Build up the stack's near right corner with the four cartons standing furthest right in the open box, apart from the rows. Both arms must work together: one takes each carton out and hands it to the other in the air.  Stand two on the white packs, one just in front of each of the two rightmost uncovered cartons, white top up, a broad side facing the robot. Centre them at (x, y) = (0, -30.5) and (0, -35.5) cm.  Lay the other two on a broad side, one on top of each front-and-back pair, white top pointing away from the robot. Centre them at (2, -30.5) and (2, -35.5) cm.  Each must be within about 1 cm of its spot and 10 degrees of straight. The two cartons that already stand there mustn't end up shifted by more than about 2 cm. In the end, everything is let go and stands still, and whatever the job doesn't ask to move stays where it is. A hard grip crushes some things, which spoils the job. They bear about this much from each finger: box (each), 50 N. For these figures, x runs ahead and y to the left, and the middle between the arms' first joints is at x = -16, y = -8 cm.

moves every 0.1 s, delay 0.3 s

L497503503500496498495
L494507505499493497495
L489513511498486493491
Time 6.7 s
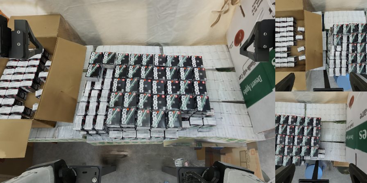C564 R569566306501588548600498501094 L434568309503588547600498498094

L484518516498480491491
L480521519498475489491
L479521520499474489491
L478520519500473489491
L477520518501472489491
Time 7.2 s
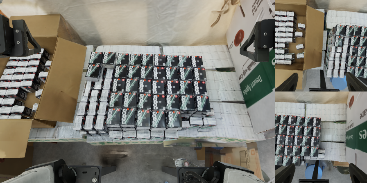C564 R569566306501588548600498501094 L431573311502590543599491513080

L477521517501472489491
L477522517500472489491
L477522516500472489492
L477523515500472489495
L477524512501472489500
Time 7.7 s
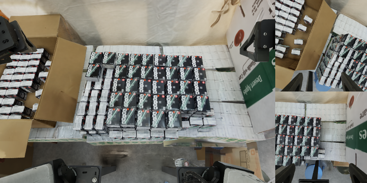C564 R569566306501588548600498501094 L423582316500591541588481544063

L477524511501472489500
L477525510501472489500
L477525510501472489500
L478526509501472489500
L478526508501472489500
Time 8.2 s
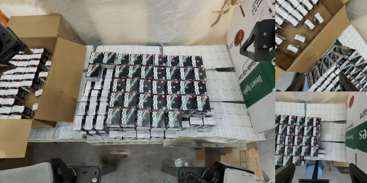C564 R569566306501588548600498501094 L415591319498592538565473571058

L478526506501472489500
L478526505501472489500
L479527503500471489500
L480528503501472489500
L480528501501472489500
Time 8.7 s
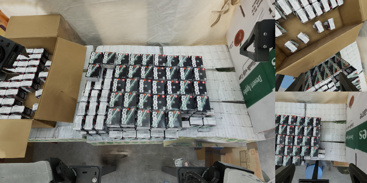C564 R569566306501588548600498501094 L407602321496593535535468588058

L480529499501472489500
L481528499501471489500
L482529498501472489500
L484533498499474489500
L485537497497476489500
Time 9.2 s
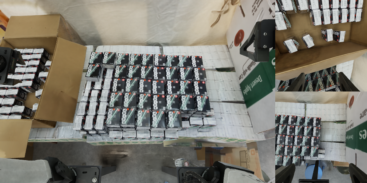C564 R569566306501588548600498501094 L399612320494594533499467595058

L489540498495483489500
L494539498494489490500
L497534498494494491500
L499528498494496493500
L499522498495497494500
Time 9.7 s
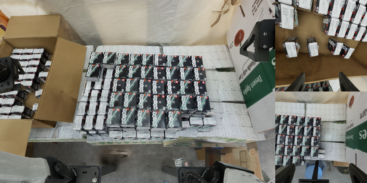C564 R569566306501588548600498501094 L394625319497596526473474593058

L499517499496498495500
L498513499497498495500
L497511500498498496500
L497509501498498496500
L497508502498498496500
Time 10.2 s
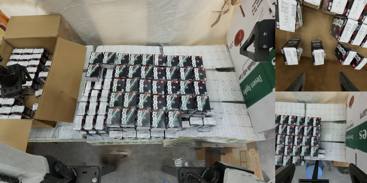C564 R569566306501588548600498501094 L394635318502598519470482594058

L497508502498498496500
L497506502499498497500
L497503501500498497500
L497501501
L497500501
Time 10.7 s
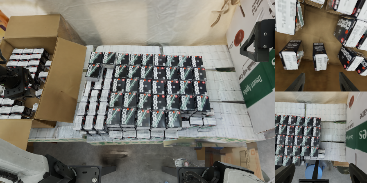C564 R569566306501588548600498501094 L394639318504599516469486594058

L498500501
hold
hold
hold
hold
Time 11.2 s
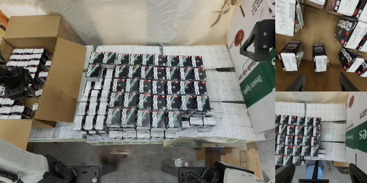C564 R569566306501588548600498501094 L393639318505598517468486594058

L502500499
L502501498
L502501498
L501501498
L501500498
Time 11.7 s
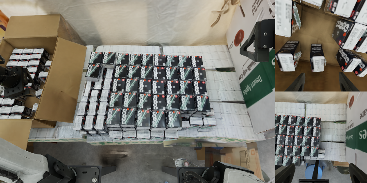C564 R569566306501588548600498501094 L393639319505598518467485593058

L501500498
hold
hold
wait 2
L498502499499500500500
L497505498497500499500
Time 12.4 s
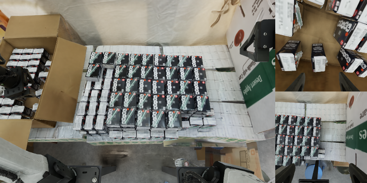C564 R569566306501588548600498501094 L393639319506598517467486593058

L496513498495500497500
L496519497494500496500
L498516497495500497500
L500515496496501498500
L500512497497501498500
L500513498497501498500
L500513498497501498500
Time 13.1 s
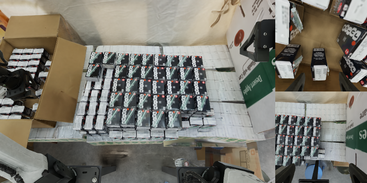C564 R569566306501588548600498501094 L392644318510599511465493594058

L500511498497501498500
L500507499
L500507498
L501508497497501499500
L502510497497501499500
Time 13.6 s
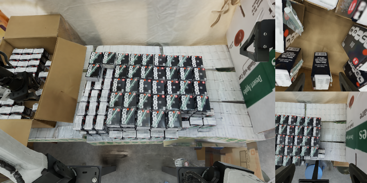C564 R569566306501588548600498501094 L392649318512599508465496594058

L501509497497501499500
L501505497
L501502498
L501502498
L501502497
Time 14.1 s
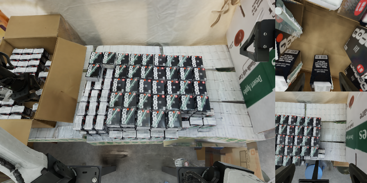C564 R569566306501588548600498501094 L392651318514599507465499594058

L501502497
L501502497
L501502498
L502502498
L502501498
L502501498
L501501498
L501501499
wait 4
R500500500500500500495 L501501499500500500495
R500500500500500500495 L501500499500500500495
R500500500500500500491 L501500499500500500491
R500500500500500500491 L501501499500500500491
R500500500500500500491 L501501499500500500491
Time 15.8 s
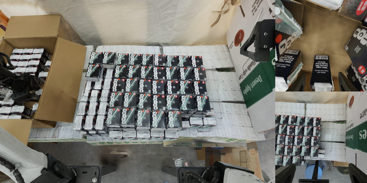C564 R569566306501588548600498501090 L392651318514599506466499594054

R500500500500500500491 L501500499500500500491
R500500500500500500494 L501500499500500500491
L500500500500500500491
L499499501500500500491
L499499501500500500491
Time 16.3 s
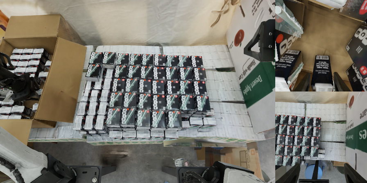C564 R569566306501588548600498501075 L392651317514599506466499594037

L499499501501500500491
L499499501500500500495
L499499501500500500495
R495502506502503502500 L499490501500500500495
R490505512504506504500 L499481501500500500505
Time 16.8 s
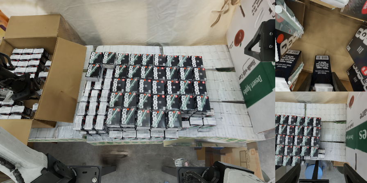C564 R569566306501588548600498501075 L392651317514599506466500594033

R484508519507509508500 L499466501
R480506524510511509500 L496452504502500502500
R479501526513514510500 L495441505504500503500
R479497525515515511500 L495434503506500504500
R479495524515515512500 L495431501507500505500
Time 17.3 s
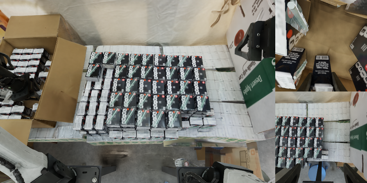C564 R564571310498588548600504497075 L393648316517599503466503594033

R479495523515515512500 L495431499507500505500
R486492519513512509500 L496447498505500504500
R485493517512512510500 L496448497505499504500
R483492517513512512500 L495446496506499504500
R477495517513512513500 L494438496507499506500
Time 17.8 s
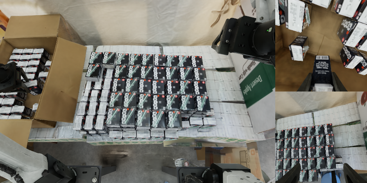C564 R555575317494582556597518485075 L392630318513599507467497594033

R483493514511509511500 L493445498508499506500
R481491514512511513500 L502446503509501508500
R478492514513512515500 L511449509509502509500
R476493512512510515500 L513454511509503510500
R477492512511510516500 L521457520511504512500
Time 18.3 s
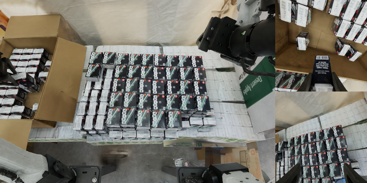C564 R548578321490577563592531476075 L391617317510599511467493594033

R479489512512511516500 L527462524513504513500
R477490510512511517500 L530467528514504514500
R483488508511509514500 L521474523513502512500
R484487508510509514500 L519477523514501511500
R482487508510508515500 L520478525516500511500
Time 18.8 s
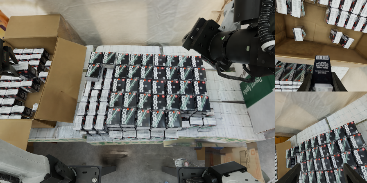C564 R537582323484572568583547470075 L402607323503599517478485596033

R477490505510508517500 L526476527518501512500
R483490504509507514500 L522474525517501511500
R483488504509507515500 L523472526520500510500
R482486504509507517500 L523473525521499509500
R478488502509507518500 L529473524522500509500
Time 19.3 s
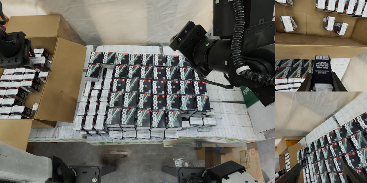C564 R529584323478566572572560467075 L415605328497597524489476596033

R483487502508506515500 L524472524521500508500
R484486502508507516500 L525471524523500506500
R484486501508507518500 L526471523524499505500
R480488498507506519500 L532471521525500505500
R484487499507505516500 L527470521523500504500
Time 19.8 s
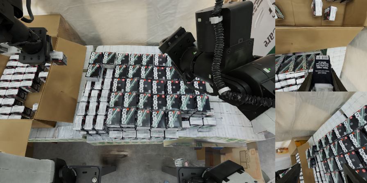C564 R522585323472560575560572464075 L428603333493593535497465593033

R484485500507506517500 L528469520525500502500
R484485498507506518500 L529469519526499501500
R482487496506506520500 L535470517528500500500
R486486498506505517500 L530468518526500499500
R487484498505505517500 L529467517527499497500
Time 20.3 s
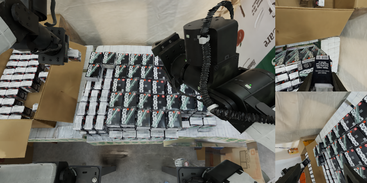C564 R515587320465554576545581463075 L441603334493588547504453588033

R485484496505505519500 L531466515528499495500
R482486493505504521500 L537467511529500494500
R487486495505504517500 L531466512526499494500
R488485495504504518500 L530464511527499492500
R487483494504504519500 L532465509528499490500
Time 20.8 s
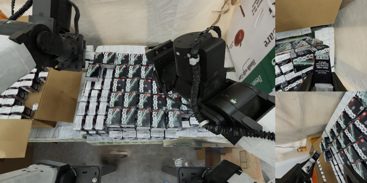C564 R508589317459548577529587461075 L456603332498580559510441580033

R484486490503503521500 L538467503529500488500
R489486494503503517500 L531465507526499488500
R489486498503504516500 L527462508526498487500
R490485501503504515500 L524461508526498486500
R488488500502503514500 L524464504525498486500
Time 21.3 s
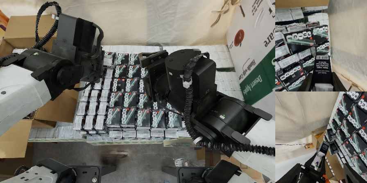C564 R502591313452543576514590458075 L471604328507572570513430571033

R490491501501503512500 L524464504523499486500
R491493502501503510500 L519462507522498486500
R493495503502503507500 L513461510520497487500
R493497506501503505500 L510461510519497488500
R494497508501502503500 L509462510518497489500
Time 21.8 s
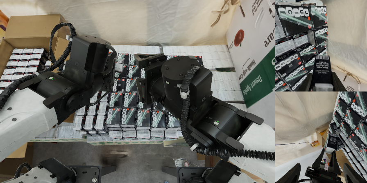C564 R499589312449538577501590457075 L478604325513563576510422562033

R494497509501502502500 L509464509517497489500
R493494510502502503500 L509465508516497489500
R492490511502502503500 L508465508516497489500
R491488512503502504500 L508465507516498489500
R493483511504502504500 L507464508515497489500
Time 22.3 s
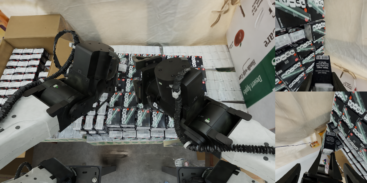C564 R497593313450541576501589454075 L481604324515559579508419559033

R494479509505502505500 L506464509515497490500
R495477508505502505500 L505464510514497490500
R495478508505502505500 L504464510514497490500
R496479508505502505500 L504464510514497490500
R496480507505502505500 L504464510514497490500
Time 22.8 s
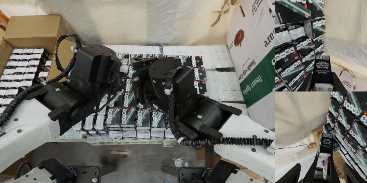C564 R496596314451543576502587452075 L482604324516558580508419557033

R496482506505502504500 L504467509513498491500
R497488504503501503500 L504475508510498493500
R498495502 L504485507507499495500
L504491505504500497500
L503495503503500498500
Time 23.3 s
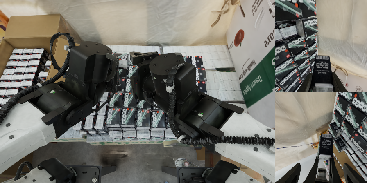C564 R496590316450538578498589455075 L482597325518550585501414550033

L502499501
hold
L500503500
L499503499
L499503499
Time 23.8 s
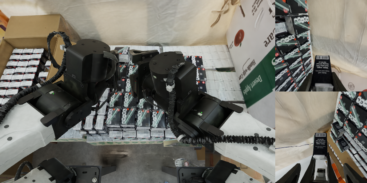C564 R495590316450537578497590456075 L483594326519545587498411546033

L499503499
L500502500
hold
hold
hold
R497502505499500498500
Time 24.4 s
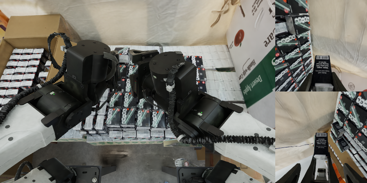C564 R495590316450537578497590456075 L483594326519545587498411546033

R494503510
R492503514498500497500
R493502515499501497500
R495501514499501497500
R497502512499501497500
R499503510499501497500
R500503507
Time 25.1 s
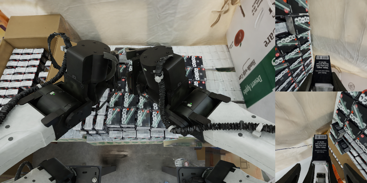C564 R491592320451540578499589454075 L483594326519545587498411546033

R501503507499501497500
R501504508499501497500
R500504510499501497500
R502505508499501497500
R504503506499501497500
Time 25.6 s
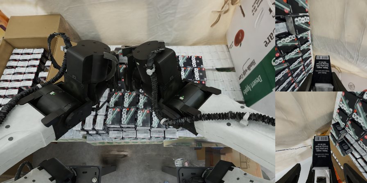C564 R489592323452541577500588453075 L483595326519545587498411546033

R505502505
R505501505
R506502504
R506503504
R505503503
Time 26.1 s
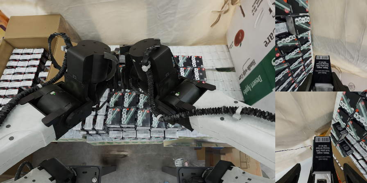C564 R488593324452542577500588452075 L483595326519546587498412547033

R503503501
R501503499
R501502499
hold
hold
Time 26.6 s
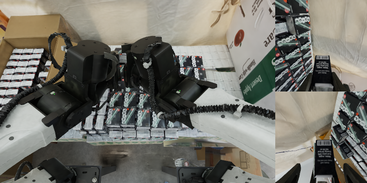C564 R490593325453543577501588452075 L483595326519546587499412547033

hold
hold
R500499500500500501495
R500499500500500501495
R499499500500500501491
R499499500500500501491
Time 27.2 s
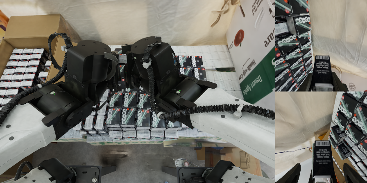C564 R490594325454544577502587452073 L483595326519546587499412547033

R499499500500500501491
R499499500500500501491
R499499500500500501491
R499499500500500501491
R499499500500500501491
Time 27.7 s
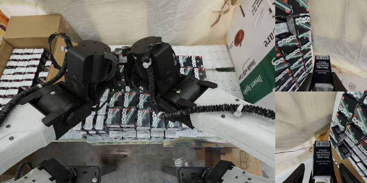C564 R490594325454544577502587452057 L483595326519546587499412547033

R499499500500500500491
R499499500500500500491
R499499500500500500491
R500500499500500500491
R500500499500500500491
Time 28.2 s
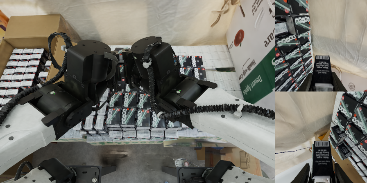C564 R490593325454544577502588452040 L483595326519546587499412547033

R499500500500500500491 L499502499
R500500500500500500491 L499502499
R500500500500500500495 L499502499
R500500500500500500495 L500502499
R500500500500500500495 L500502499499500501525
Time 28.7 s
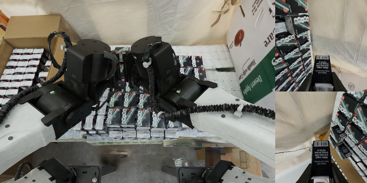C564 R490594325454544577502587452033 L483594326519545587498411546033

R500500500500500500505 L500502499499500501525
L499502499499500501516
L499502499
L499502499
L499502499
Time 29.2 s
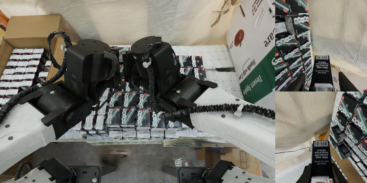C564 R490594325454544577502587451033 L483594326519545587498411546057

R506500501 L493500496
R512501502 L487497492
R527499504499501498500 L479495493498500502500
R540498503498502495500 L471494496497499504500
R540497499498501494500 L473498499496499504500
R541494493497500492500 L476501507493500506500
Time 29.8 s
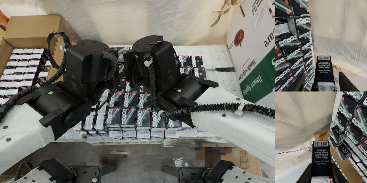C564 R492594327454545577501587450033 L481593325518546587499412547057

R541496490495499490500 L478500514491501507500
R545497489492500488500 L476501520490500509500
R535495491494500490500 L484506515490501508500
R533491488495499491500 L481512512488501508500
R536493484494499491500 L476513513487501507500
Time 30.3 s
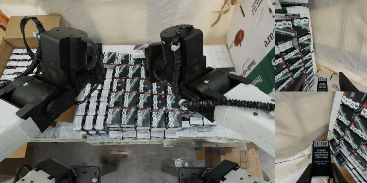C564 R510594328463554576505583444033 L469591330509553585503415553057

R543494482492500490500 L469512519486499508500
R534493484494500492500 L477510513489500506500
R532495480494499493500 L478512511488501505500
R533498475492498493500 L474514509487501504500
R540499472490499493500 L466515514485500505500
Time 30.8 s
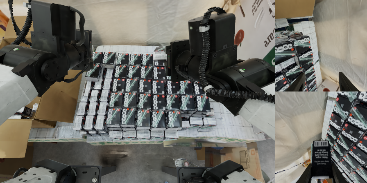C564 R525592326473564572510576436033 L458594338500564577508423564057

R531497476493499494500 L474513509488501504500
R526499471492498495500 L475515506487502502500
R526503466491498495500 L472516504486501501500
R532504463489499496500 L464517508485500501500
R525501469492499496500 L473516504487500501500
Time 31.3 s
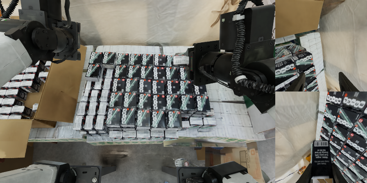C564 R537593320479572566512569428033 L447597344494573568511433573057

R520504466491498498500 L474518500487501500500
R518507461490498498500 L473518498486502499500
R523510455489499499500 L465519501485500498500
R517508462491499499500 L472518499488500498500
R511514458489498501500 L474520495487501497500
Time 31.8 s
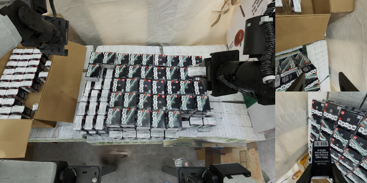C564 R549595310484580558511559420033 L435600348491581558510443582057

R508520454487497502500 L473521492487501496500
R511524448486499503500 L465520495486500496500
R506523454487498502500 L472519494488500496500
R500527452486498504500 L473520490488501495500
R496529451486498506500 L473522488487501493500
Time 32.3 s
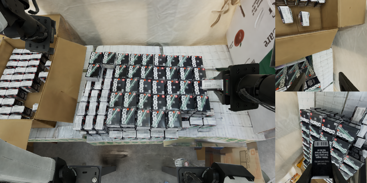C564 R557596298487585552507553415033 L420604349489587547507453588057

R498533445485500507500 L466523488486500492500
R495526456487498506500 L475520489489500493500
R491528466486496508500 L477522484488500492500
R490531473485495511500 L478522482488501491500
R491537473483497512500 L470523483488500490500
